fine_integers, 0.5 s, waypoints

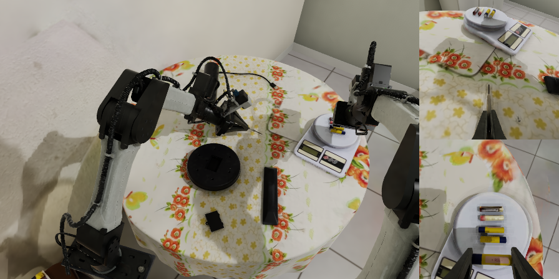R 532 -250 101, 55 2 -83, 4 -100 0, 44. L 472 35 49, 20 -86 -46, -96 -26 8, 5. Camera -113 -15 712, 60 17 -78, 27 -96 0
53166,-24955,10056,-29997,-565,-9011,4400,47162,3487,4908,18011,-13053,10185,482

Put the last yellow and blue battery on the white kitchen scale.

52278,-25179,4996,-30283,-624,-8100,3404,50309,-411,3848,16364,-13760,11197,0
